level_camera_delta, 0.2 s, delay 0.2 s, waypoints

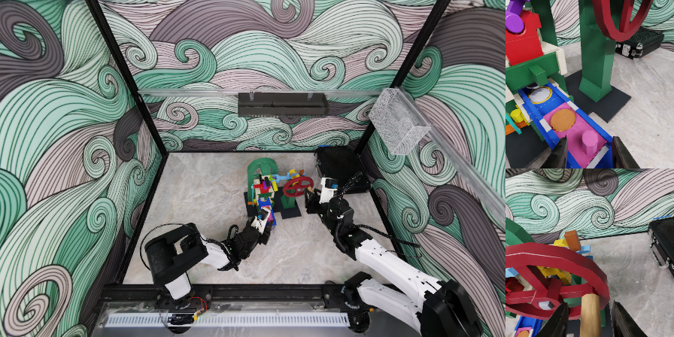R 231 680 455, -24 25 94, 95 26 17, 41. L 63 785 388, 55 27 79, 82 0 -57, 40. Camera 887, 0 76 64, 100 0 0

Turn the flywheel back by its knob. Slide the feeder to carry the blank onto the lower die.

R499501500501500500496 L500498499500499499496
